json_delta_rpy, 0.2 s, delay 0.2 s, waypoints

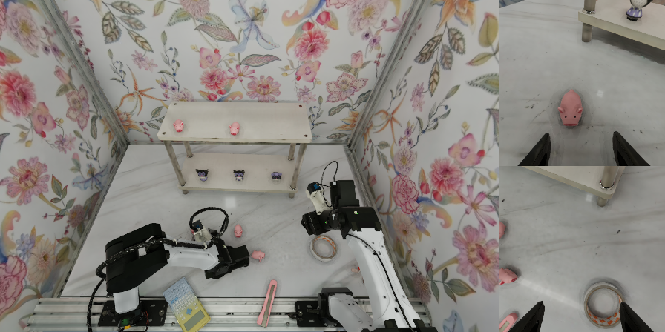R 242 -267 165, 44 20 -87, 36 -93 -4, 71. L 237 115 46, 78 42 -47, 50 -87 5, 60. Camera -125 -57 876, 64 0 -77, 0 -100 0

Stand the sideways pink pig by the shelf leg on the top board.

{"right": {"position": {"x": 2.7, "y": -3.9, "z": 8.4}, "rotation": {"roll": -0.3, "pitch": -4.9, "yaw": 3.5}, "grip": 0.78}, "left": {"position": {"x": -3.3, "y": 9.9, "z": 0.4}, "rotation": {"roll": 4.0, "pitch": 0.7, "yaw": -0.2}, "grip": 0.64}}
